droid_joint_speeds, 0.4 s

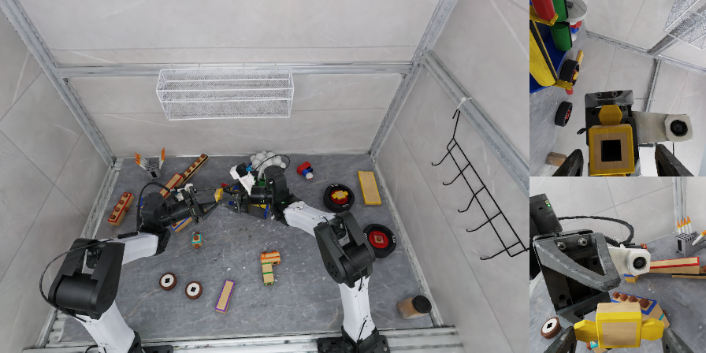R joints 27 121 79 28 -56 7, 423 64 180, 12 98 -14, 94 -15 -31, 63. L joints -11 105 47 54 51 -106, 418 93 186, 47 -88 -3, 30 13 95, 54. Camera -67 -30 912, 61 -4 -79, -5 -100 2

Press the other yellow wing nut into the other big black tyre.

[0.00, 0.00, 0.00, 0.00, 0.00, 0.00, 0.76, 0.35, -0.28, -0.30, -0.13, 0.32, 0.20, 0.38]
